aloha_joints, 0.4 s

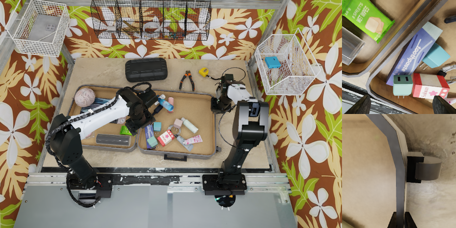R joints -3 107 73 -52 -9 3, 354 -294 52, 7 15 -99, -8 -98 -15, 9. L joints -45 97 79 -68 3 -82, 223 71 127, 1 -8 -100, 60 -80 7, 74. Camera -150 -43 958, 47 -2 -88, 0 -100 2
[-0.786, 1.700, 1.385, -1.183, 0.044, -1.437, 0.81, -0.050, 1.869, 1.281, -0.904, -0.160, 0.052, 0.10]

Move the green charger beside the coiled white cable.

[-0.881, 1.758, 1.447, -1.238, 0.005, -1.631, 0.78, -0.050, 1.869, 1.281, -0.904, -0.160, 0.052, 0.05]
